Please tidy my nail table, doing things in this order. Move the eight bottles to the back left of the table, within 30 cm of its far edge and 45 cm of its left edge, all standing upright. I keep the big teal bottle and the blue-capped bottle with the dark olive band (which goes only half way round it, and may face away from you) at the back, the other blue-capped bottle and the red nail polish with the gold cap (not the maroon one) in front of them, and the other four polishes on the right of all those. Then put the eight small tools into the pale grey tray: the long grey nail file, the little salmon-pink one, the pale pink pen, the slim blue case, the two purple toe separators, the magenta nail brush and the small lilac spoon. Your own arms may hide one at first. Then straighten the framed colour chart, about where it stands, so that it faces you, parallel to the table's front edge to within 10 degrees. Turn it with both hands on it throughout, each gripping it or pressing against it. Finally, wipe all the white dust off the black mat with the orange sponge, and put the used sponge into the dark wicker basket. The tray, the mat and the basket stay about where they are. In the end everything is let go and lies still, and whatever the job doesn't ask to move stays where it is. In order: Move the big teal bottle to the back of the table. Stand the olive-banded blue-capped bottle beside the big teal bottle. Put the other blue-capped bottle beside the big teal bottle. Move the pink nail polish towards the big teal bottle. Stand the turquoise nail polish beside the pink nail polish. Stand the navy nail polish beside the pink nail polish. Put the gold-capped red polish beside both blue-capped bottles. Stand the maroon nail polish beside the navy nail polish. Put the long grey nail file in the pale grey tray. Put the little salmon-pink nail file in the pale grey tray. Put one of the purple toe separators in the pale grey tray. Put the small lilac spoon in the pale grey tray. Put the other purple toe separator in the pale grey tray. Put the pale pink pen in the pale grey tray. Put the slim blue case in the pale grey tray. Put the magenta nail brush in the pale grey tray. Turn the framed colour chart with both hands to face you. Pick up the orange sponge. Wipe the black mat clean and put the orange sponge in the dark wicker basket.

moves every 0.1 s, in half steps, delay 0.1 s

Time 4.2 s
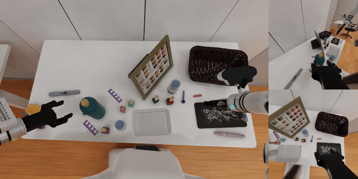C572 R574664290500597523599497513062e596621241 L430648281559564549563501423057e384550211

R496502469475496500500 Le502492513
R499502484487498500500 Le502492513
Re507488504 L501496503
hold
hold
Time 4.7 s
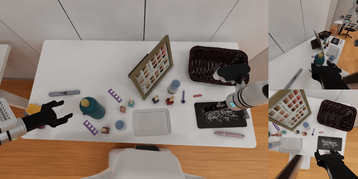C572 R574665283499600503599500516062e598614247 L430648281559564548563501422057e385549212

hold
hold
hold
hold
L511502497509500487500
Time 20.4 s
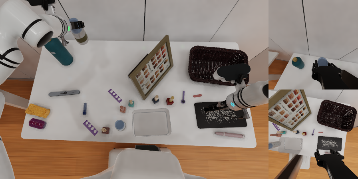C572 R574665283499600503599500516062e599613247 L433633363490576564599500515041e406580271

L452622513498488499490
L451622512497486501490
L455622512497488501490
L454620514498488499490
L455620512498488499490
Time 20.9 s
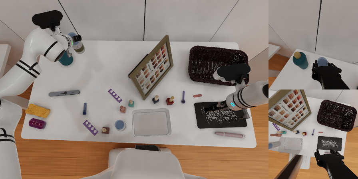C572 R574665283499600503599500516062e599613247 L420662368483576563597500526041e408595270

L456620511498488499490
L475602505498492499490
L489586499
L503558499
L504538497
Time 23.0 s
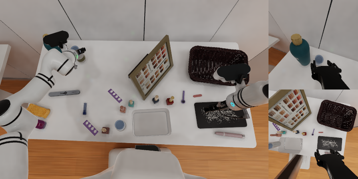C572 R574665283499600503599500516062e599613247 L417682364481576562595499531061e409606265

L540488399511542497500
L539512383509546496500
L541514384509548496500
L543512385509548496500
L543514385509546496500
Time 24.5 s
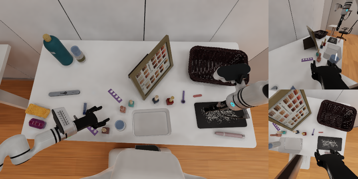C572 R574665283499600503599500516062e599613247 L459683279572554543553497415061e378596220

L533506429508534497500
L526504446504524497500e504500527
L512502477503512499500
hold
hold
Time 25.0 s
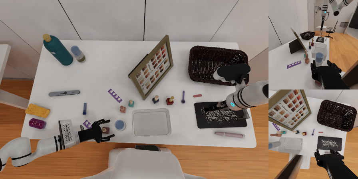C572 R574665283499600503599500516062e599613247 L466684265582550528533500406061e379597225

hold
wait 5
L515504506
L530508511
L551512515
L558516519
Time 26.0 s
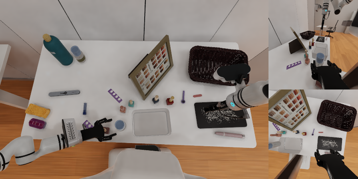C572 R574665283499600503599500516062e599613247 L469686267581551529533500406061e380598226

L548514516e517530532
L535510512e515520528
L518508505500500500460
L509502500501500498460
L503498499501500498460
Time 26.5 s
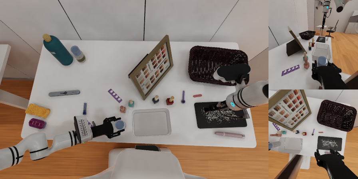C572 R574665283499600503599500516062e599613247 L477690270581551529533501406045e383604231

L502498501500500500460
L502498501500500500460
L502498501500500500460
L502482501
L502464501
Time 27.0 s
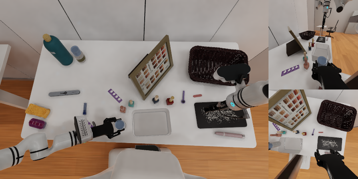C572 R574665283499600503599500516062e599613247 L478689270581551529533500406041e382604231

L501454503
L499456502
L499474502
L497492501
hold
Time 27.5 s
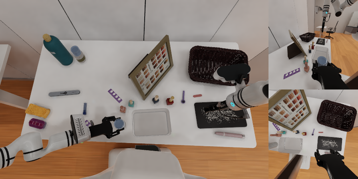C572 R574665283499600503599500516062e599613247 L478681270581551529533500406041e380598230

hold
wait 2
L485498515501494498490
L469498529501488498490
L436504552499478502490
L416502569499472502490
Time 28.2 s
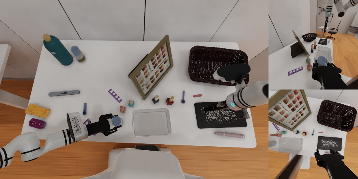C572 R574665283499600503599500516062e599613247 L473680274580550534539500408041e380597229

L402502579500468500490
L401502581500466500490
L398504582499466502490
L400502583500466500490
L400500583502466501490
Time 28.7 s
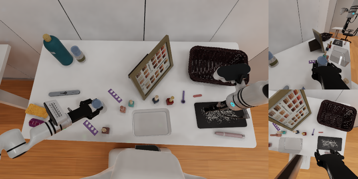C572 R574665283499600503599500516062e599613247 L449681295567550555564500423041e378594225

L401500581502468501490
L402502582500468500490
L401500584500466500490
L403500585502466501490
L404502583500468500490
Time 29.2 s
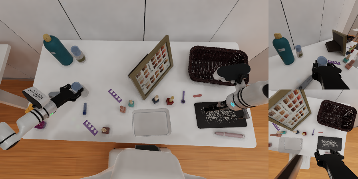C572 R574665283499600503599500516062e599613247 L423681317547550573584500446041e379595226

L404500583500468500490
L402498586501468503490
L406500584500468500490
L409500583502468501490
L438522558502478501490
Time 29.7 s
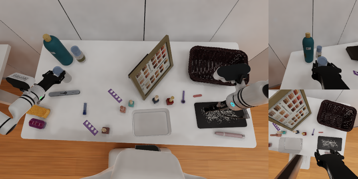C572 R574665283499600503599500516062e599613247 L397681338523550583596500474041e381599233

L466546534500488500490
L492550511
L504534505
L506518501501500498522
L503508499500500500522
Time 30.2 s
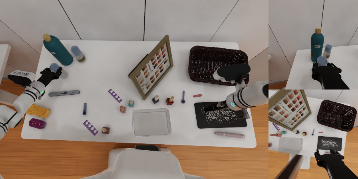C572 R574665283499600503599500516062e599613247 L390689344516550585598500482042e387607239

L503502499500500500519
hold
L498502499
L496504498
L498504499
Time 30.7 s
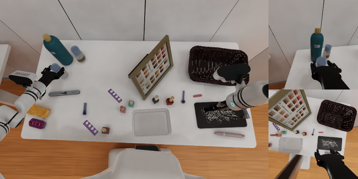C572 R574665283499600503599500516062e599613247 L390689344516550585598500482061e387608239

hold
hold
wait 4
L497486485
L494472469
L490454447497500501482
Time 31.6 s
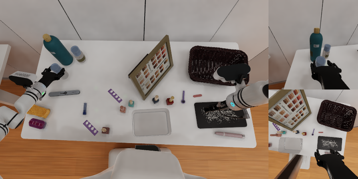C572 R574665283499600503599500516062e599613247 L391688342516550585598500481061e386606237

L493444431497502501482
L539464430493514505489
L580490434485526510500
L607496439483532511500
L602496439485532512500
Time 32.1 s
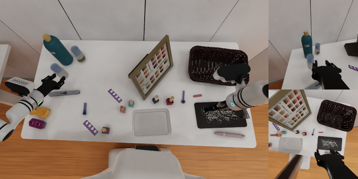C572 R574665283499600503599500516062e599613247 L402680326525557578595503468044e378593226

L603498437485530512500
L602500439483530511500
L606496441483532511500
L605496442485532512500
L607496443486532513500
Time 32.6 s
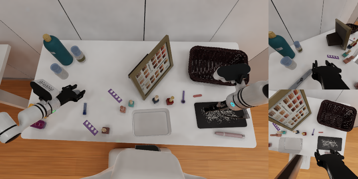C572 R574665283499600503599500516062e599613247 L430681310538571559581506442044e378585229

L606500441485532512500
L608506442485532510500
L610512443485532510500
L609520444484532509500e537518580
L604522449486530509500e546524583
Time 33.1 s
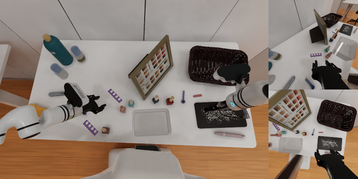C572 R574665283499600503599500516062e599613247 L456684295542583537561503421044e382585242

L578518464492522507500
L557514474494516503500
L525508486495508502500
L509502496
hold
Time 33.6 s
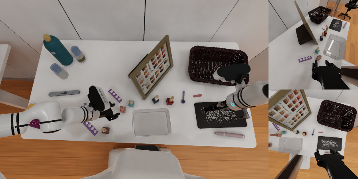C572 R574665283499600503599500516062e599613247 L471687287543587524549500413044e390589255

hold
hold
L510512507
L520522513
L530536516
L535544516
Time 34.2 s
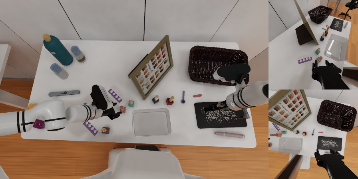C572 R574665283499600503599500516062e599613247 L472690289543587524549500413044e392591257

L526538511
L520528506
L510514503501500498460
L504504500501500498460
L500500500500500500470
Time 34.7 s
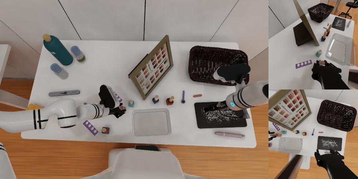C572 R574665283499600503599500516062e599613247 L478698291543587524549500413024e396599259

L502500501500500500484
L502500501500500500484
L500500500500500500484
L500482500
L500464500
L502454505
L498456504
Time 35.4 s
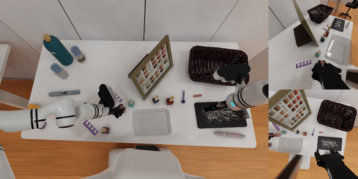C572 R574665283499600503599500516062e599613247 L478694291543587524549500413017e396597260

L498472504
L498490504
hold
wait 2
L491498520500494500490
L484498539500488500490
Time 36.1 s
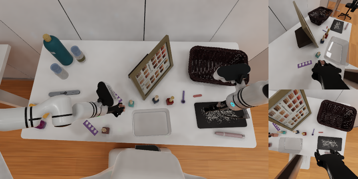C572 R574665283499600503599500516062e599613247 L477689292543587524549500413017e395592261

L468498574502478501490
L458500596503472499490
L452500613503468499490
L450498616500466500490
L452496617500464500490
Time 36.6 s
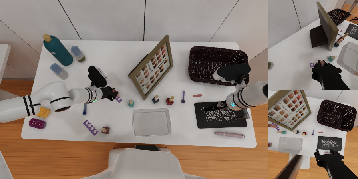C572 R574665283499600503599500516062e599613247 L467689313536587534568500427017e397590263

L454498616500466500490
L455500614500466500490
L454498616501464498490
L455500612501466498490
L455502610500466500490
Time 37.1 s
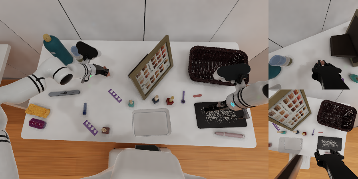C572 R574665283499600503599500516062e599613247 L454689344524587544587501452017e406592269

L472526574500476500490
L491548538501488498490
L500550509
L503536499
L504518497498498499528
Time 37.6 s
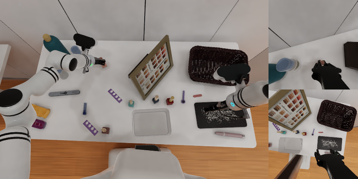C572 R574665283499600503599500516062e599613247 L448696357517586547593501464017e417600273

L503508499498500499528
L502502501500500500522
L501502498500500500505
hold
hold
